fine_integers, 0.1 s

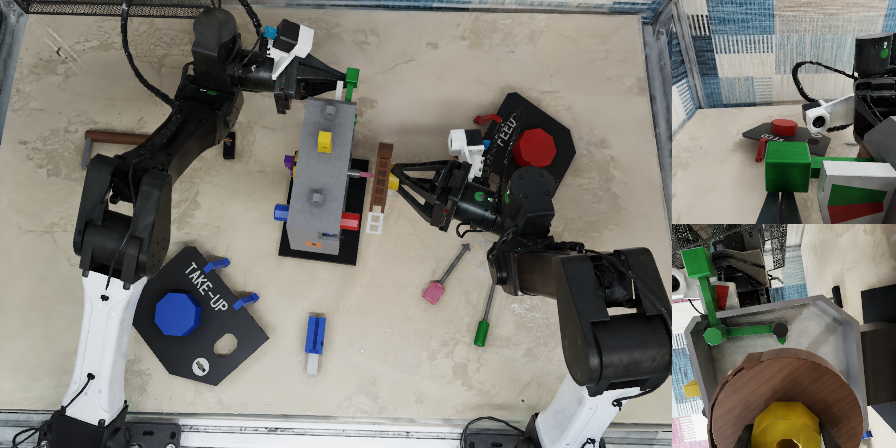R 380 -102 134, 37 92 -8, -15 -3 -99, 36. L 514 -10 170, -11 -99 0, -99 11 0, 0. Camera 33 -11 1002, 30 0 -95, 3 -100 1
37969,-10234,13442,-16021,4198,-1945,3595,51416,-990,17011,11276,-12569,11349,0

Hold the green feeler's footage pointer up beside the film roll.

37774,-9203,13338,-16023,4080,-1821,0,51402,-1003,17039,11263,-12579,11323,0
